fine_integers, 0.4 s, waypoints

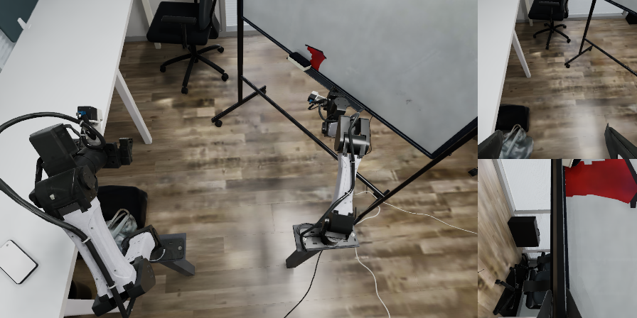R 651 -477 -2, 97 -24 -2, 1 -3 100, 9. L 207 329 330, 82 -6 -57, -7 -100 0, 91. Camera -183 23 896, 49 -3 -87, -7 -100 0
65146,-47715,-221,13445,10268,10411,859,20680,32916,32958,27541,-947,14324,9070

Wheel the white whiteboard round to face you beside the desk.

62855,-43819,-326,13110,10914,11010,0,20638,32967,32969,27585,-1012,14205,9180
